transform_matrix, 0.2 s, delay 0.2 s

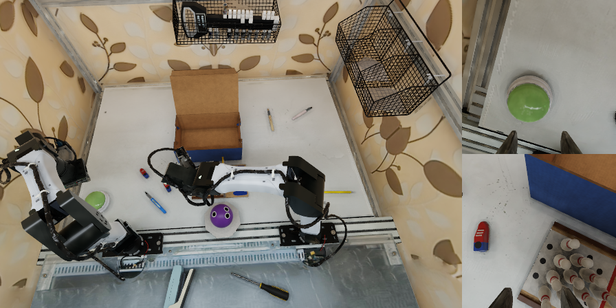R 197 94 112, 51 25 -82, 43 -90 -1, 40. L 194 456 142, 14 6 -99, 36 -93 0, 38. Camera -141 -33 889, 48 -2 -88, -6 -100 -1
right matrix: 0.742 0.435 0.510 0.197 0.354 -0.901 0.252 0.094 0.569 -0.006 -0.822 0.112; gripper: 0.040
left matrix: 0.924 0.357 0.139 0.194 0.352 -0.934 0.055 0.456 0.150 -0.002 -0.989 0.142; gripper: 0.038

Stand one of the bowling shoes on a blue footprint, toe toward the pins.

right matrix: 0.677 0.453 0.579 0.197 0.324 -0.891 0.318 0.158 0.660 -0.028 -0.750 0.102
left matrix: 0.925 0.346 0.160 0.198 0.340 -0.938 0.061 0.457 0.171 -0.002 -0.985 0.145
